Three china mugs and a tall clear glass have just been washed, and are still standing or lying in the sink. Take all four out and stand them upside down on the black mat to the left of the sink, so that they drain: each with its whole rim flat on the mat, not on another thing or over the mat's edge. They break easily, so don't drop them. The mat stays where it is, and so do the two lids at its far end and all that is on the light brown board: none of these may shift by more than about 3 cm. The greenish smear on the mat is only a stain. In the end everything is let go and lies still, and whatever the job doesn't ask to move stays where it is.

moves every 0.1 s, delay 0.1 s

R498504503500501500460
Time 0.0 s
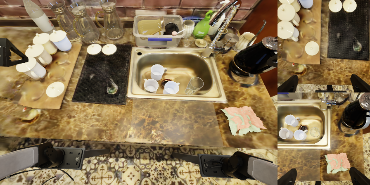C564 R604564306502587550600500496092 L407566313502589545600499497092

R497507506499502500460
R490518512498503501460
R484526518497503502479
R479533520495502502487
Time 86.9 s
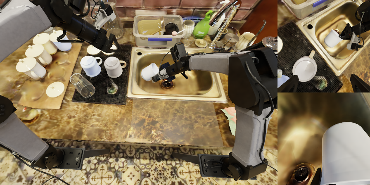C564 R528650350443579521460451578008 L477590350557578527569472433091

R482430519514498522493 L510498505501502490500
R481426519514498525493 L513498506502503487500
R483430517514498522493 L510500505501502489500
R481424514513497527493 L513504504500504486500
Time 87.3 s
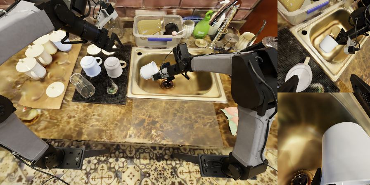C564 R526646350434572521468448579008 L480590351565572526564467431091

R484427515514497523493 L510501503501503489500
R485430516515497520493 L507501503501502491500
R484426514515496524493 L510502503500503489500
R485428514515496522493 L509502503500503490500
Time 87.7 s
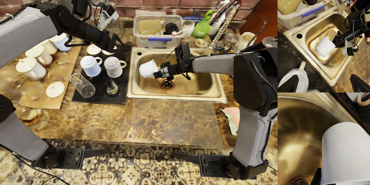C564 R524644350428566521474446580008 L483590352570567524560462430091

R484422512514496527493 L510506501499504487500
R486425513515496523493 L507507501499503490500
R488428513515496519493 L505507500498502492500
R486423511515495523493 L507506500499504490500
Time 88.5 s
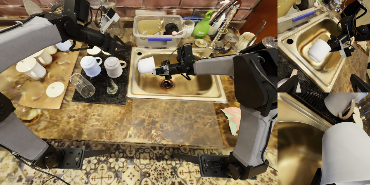C564 R520637350415549521488444582008 L487590351581556520550454427091

R489425507515495523493 L505515496496504490500
R491428507515495520493 L504512498497503492500
R490424506515494523493 L506513497497504490500
R492427507516494520493 L504508499498503491500
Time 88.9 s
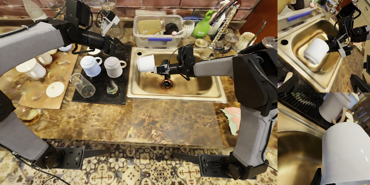C564 R518633350411540520494445583008 L488593350585551517545449427091

R491425505515494523493 L505510497498505489500
R491424503515493526493 L505510497498505488500
R490424501514493528493 L506512496498505486500
R492431501514493523493 L505510497498504489500
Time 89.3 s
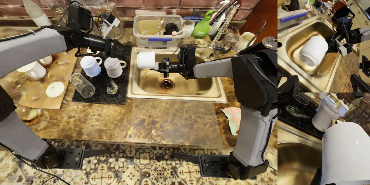C564 R516625351405525521504445584008 L489595349589543513538444426091

R494438499514492523493 L506504504500502492500
R495448496512492522493 L506499509502500495500
R496456495511493519493 L505499509503500496500
R498463494510494515493 L506498508503500497500
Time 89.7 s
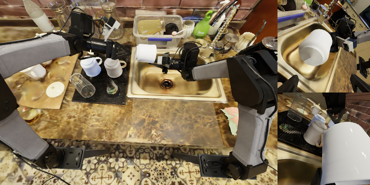C564 R514618352402510519511446584008 L490596350591539513535442426091

R499465495511495512493 L507497508503500498500
R500468496512496511493 L508495509504500498500
R499473497512496510493 L508494511504499498500
R499475498512497510493 L509494511505499499500
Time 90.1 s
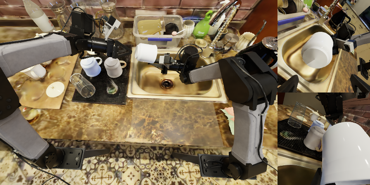C564 R513618351401502516513451586008 L491596352592538514535443426091

R500471499513498508493 L508496508504499499500
R500465501515498507493 L507498506503499500500
R501460502517499506493 L506500505
R501461502517499506493 L505501505
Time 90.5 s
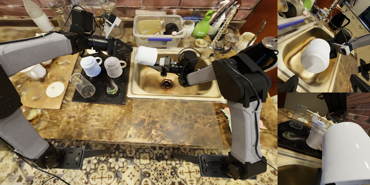C564 R513621350401500515514455588008 L492594353592537514534444425091

R501462503517499505493 L505501505
R500463503517499505493 L505502504
R500466503516500504493 L504502504
R500471502513500504493 L502500503
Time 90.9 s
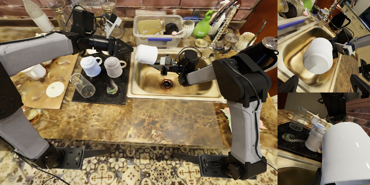C564 R513618351401497514514451586008 L493595353592537515535444424091

R501477500510500503493 L501499503
R500480500508500502493 L500498502
R500484501506501502493
R500487501503501501493
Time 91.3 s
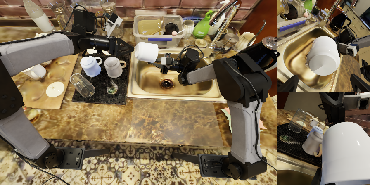C564 R513614350401494513514445582008 L493594354592537516535445424091

R501489502
R500492502
R500497501
R500502501
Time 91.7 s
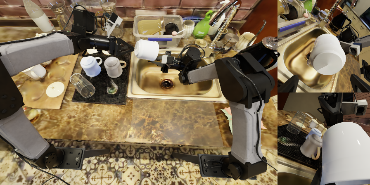C564 R513610350401492512514442580008 L493594354592537516535446424091

R500504501
R500504501
R500504501
R500504501
R500504501
R500504501
R501504501
R501504501
R500502501499500500493 L504498503502499499500
R500501500 L509494506504498498500
L517495506504498498500
L525497505503499498500
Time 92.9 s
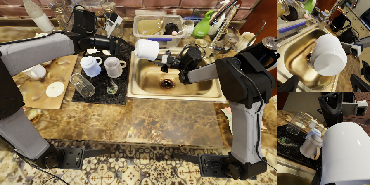C564 R513610350401492512515442580008 L494594355592536517535446423091

L529501504
L527502506
L522502506
L516501507502498499500
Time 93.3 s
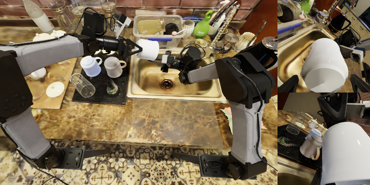C564 R513610350401492512515442580008 L503596355592535516534446423091

L513499507503498499500
L511498507503499499500
L509498505
L507499503501499500500
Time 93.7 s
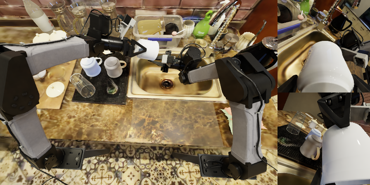C564 R513610350401492512515443581008 L507597356592535516534446423091

L506502500500499501500
L505504499498499501500
L504505498
L503504499
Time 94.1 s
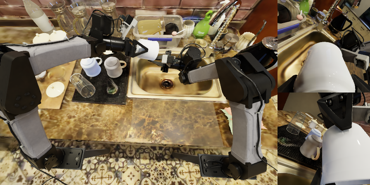C564 R513610350401492512515443581008 L508598356592535516534446423091

L502503500
L501503500
L501503500
L501503500
L501503500
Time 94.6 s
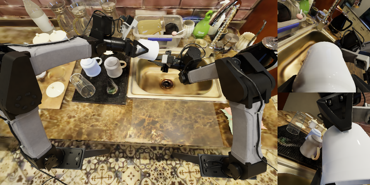C564 R513610350401492512515443581008 L509598356592535516534446424091

L501502500
hold
hold
hold
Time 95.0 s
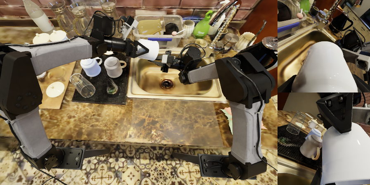C564 R513610350401492512515443581008 L509598356592536517535445424091

hold
L500500500500501501460
L500500500500501501460
L500500500500501500460
L499500499500501500460
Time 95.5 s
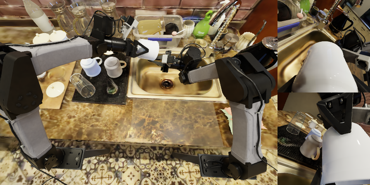C564 R513610351401492512515443581008 L509598356592536516535445424085

L499500499500500500460
R500500500501500500525
R500500500501500500525
R500500500501500500519
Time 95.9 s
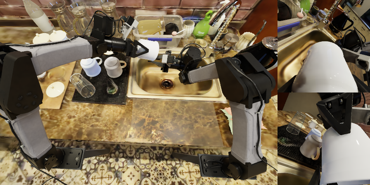C564 R513610351401492512515443581022 L509599356591537516536444425085

L500494500
L501490501504501498490
L501490501504501498490
R503501498501499500500 L501490500504501498490
R507501496501498500500 L501490500504501498490
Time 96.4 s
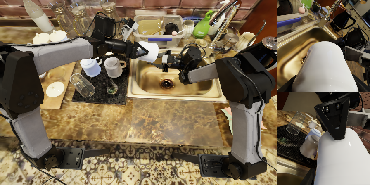C564 R513610351401492512515442580031 L509601356591539516537443426085

R512502495 L501490501504501498490
R519504494 L501491500503501498490
R523507494 L497494498501501500490
R523509492496498499500 L494497496499501502490
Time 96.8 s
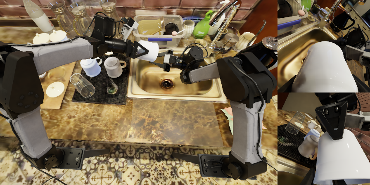C564 R516609351401491512515439578031 L509600356591537516536445425085

R521512492494499498500 L485501489496498508490
R520514493493499497500 L478504483492494513490
R518510493494499498500 L471502472490492518490
R515507492495498498500 L467497465490490520490
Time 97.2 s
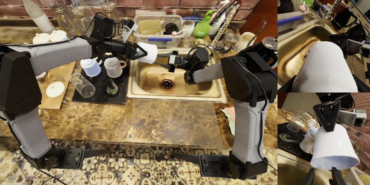C564 R522610351401491514516440578031 L507602354589543517540445427085

R511508490494498498500 L471494468492492518490
R509508489495497498540 L471496465493493518490
R509507489496497499540 L471502461492493519490
R509507490496497499540 L471508461490493519490
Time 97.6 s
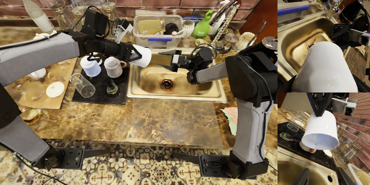C564 R524609351401492514516440578060 L499599346580556521553449432085

R510508489496496500522 L468509460490493521490
R511509489495496500513 L465509460490493522490
R509509489495496500500 L469509467491494519490
R507515491493497499500 L466511467491493521490
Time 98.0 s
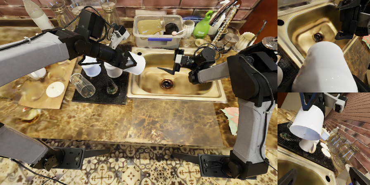C564 R527607351401490514517437576091 L492599336569570521564455438085

R506519493492498499500 L464514467490493522490
R505520493491498499500 L461515467490493524490
R504520494491498499500 L461514468490493524490
R504521494491498499500 L461513472490493524490
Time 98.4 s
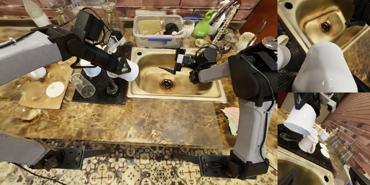C564 R528606350401490513517436575091 L485602330555581520574463444085

R503522494491497499500 L461512475490493524490
R503522494491497498500 L462510479490493524490
R503523494490498498500 L463506483491493524490
R503523495491498498500 L466505488491494524490
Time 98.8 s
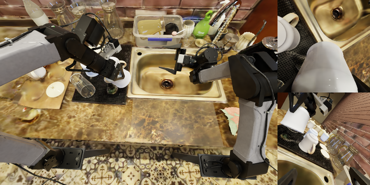C564 R528606350401490512516436576091 L476605325537591517583476450085

R502521496491499499500 L466511489489493524490
R500517498493499499500 L466520489486493526490
R500511499495500499500 L465527487484492527490
R500504500 L470530486485493524490
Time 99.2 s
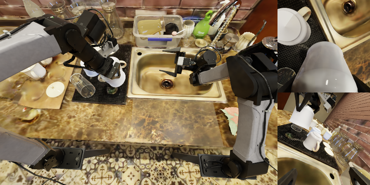C564 R529611349401492512515441580091 L471607327523596514588486454085

L474528485487494520490
L479524484489495516490
R500498500 L482521485491496514490
R500497500 L482520485491496513490
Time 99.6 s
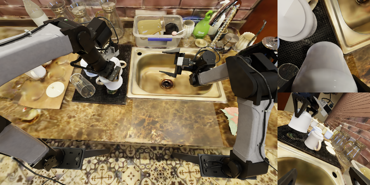C564 R529612349401492512514444581091 L469612327514598510589492456085

R500497500 L482521485491496513490
R500496501 L482523485490496512490
R500496501 L482524484490496512490
R500496501 L483524485490496512490
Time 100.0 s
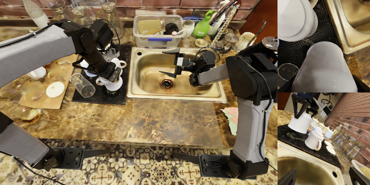C564 R529613348401492512514443581091 L469614326512599509590493456085

R500496501 L483521485491496512490
R500496501 L483518486492496511490
R500496501 L483515485492496511490
R500496501 L483514485492496511490
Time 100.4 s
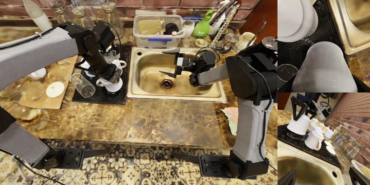C564 R529613348401492512514443581091 L469616326511599508590493457085

R500496501 L483514485492496511490
R500496501 L484514485492497511490
R500496501 L484512485492497510490
R500496501 L487509486493498508490
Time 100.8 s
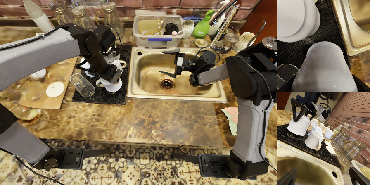C564 R529613348401492512514443581091 L468618327508599508591496458085

R500496501 L489504486494499506490
R500497501 L492502489495499504490
R500497501 L495501492497500502490
R500497501 L497500495
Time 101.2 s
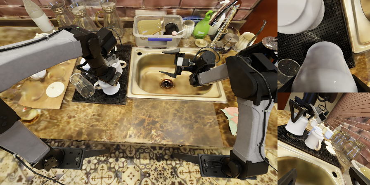C564 R529613348401492512514443581091 L465619324503600504592499460085

R500497501 L499500497
R500497501
R500497501 L501498501
R500497501 L501498501
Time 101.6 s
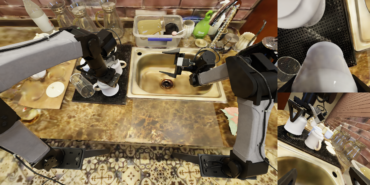C564 R529612348401492512514443581091 L465620323502600502592499460085

R500497500 L501498501
R500498500 L501498501
L501498501
L501498501
L501498501
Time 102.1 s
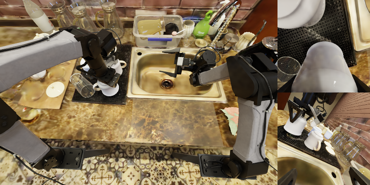C564 R529612348401492512514442581091 L465620323502600502592499460085

L501498501
L502503504502500500490
L503508507504499500490
L503508507504499500490
L502510506503499500490
L502509505503499500490
L502510504
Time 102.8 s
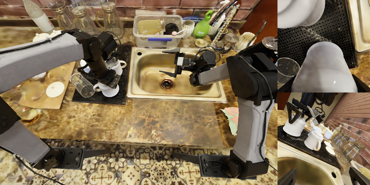C564 R529612348401492512514442581091 L465622323501600502592500460085

L501511503502499501490
L502510504
L502510504502499501490
L502509504
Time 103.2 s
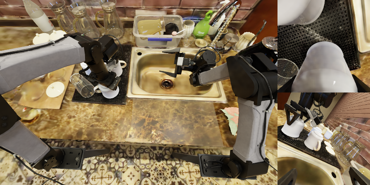C564 R529612349401492512514442581091 L464625322500600502591500459085

L501507505
L502506505
L501506505
L501506505
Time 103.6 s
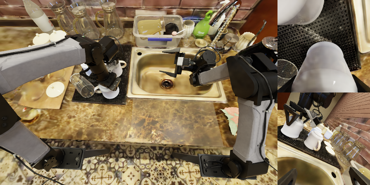C564 R529612349401492512514442580091 L464625321500600502591501459085

L501506505
L501505504
L501504503
L501504501
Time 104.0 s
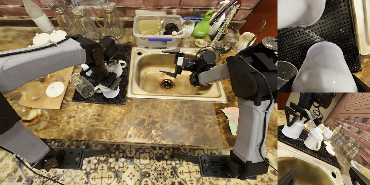C564 R529612349401492512514442580091 L465626323500600503592501460085

L500502500
hold
hold
L500501500499500500514
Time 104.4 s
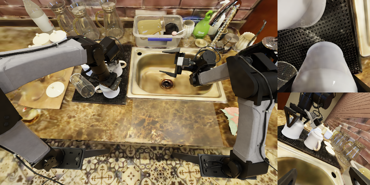C564 R529612349401492512514442580091 L465627323500600504592502460085

L500501500499500500507
L500501500499500500506
hold
hold
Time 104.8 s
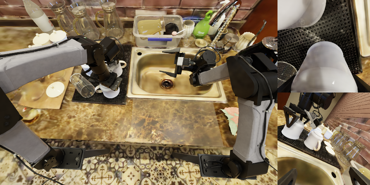C564 R529612349401492512514442580091 L465627323500600503592502460091

hold
L498495497498500500500
L496491493497500501500
L494479490496500502500
L493468487494500503500
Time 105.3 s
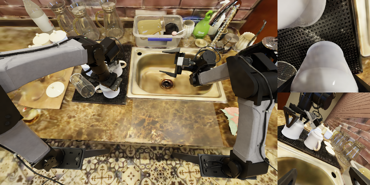C564 R529612349401492512514442580091 L464626322499600502592502460091

L494455489496500502500
L495449489497500502500
L497451493499500500500
L499453497501500498500
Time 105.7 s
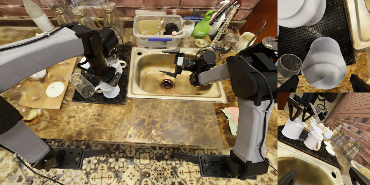C564 R529612349401492512514442580091 L465616323499600502592502460091

L498467495
L496479492
L495488490
L495489491
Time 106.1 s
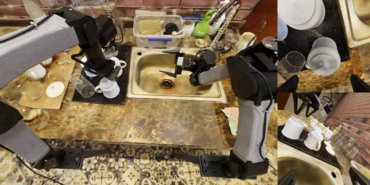C564 R529612349401492512514442580091 L466609324500600503592502460091

L496489493
L498489495
L499489497
L500490499
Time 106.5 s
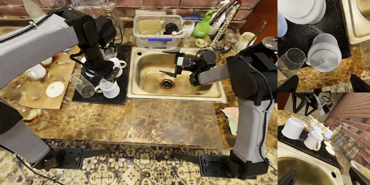C564 R529612349401492512514442580091 L465607322498600501592502460091

L500494500
hold
hold
L501502500
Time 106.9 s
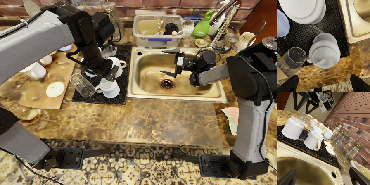C564 R529612349401492512514442580091 L465605322499600503592502460091

L501502500
L501502500
L501502500
L501502500
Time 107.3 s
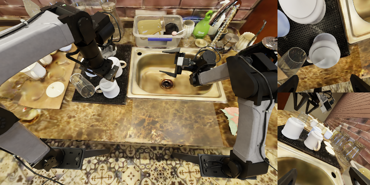C564 R529612349401492512514442580091 L465605322499600503592502460091

L501502500
L501502500
L501502500
L501502500
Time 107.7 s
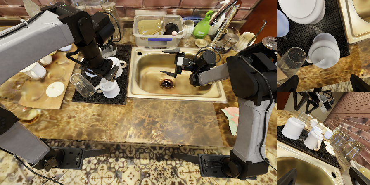C564 R529612349401492512514442580091 L465605322500600503592501460091

L500502500
L500502501
L500502501
L500502500
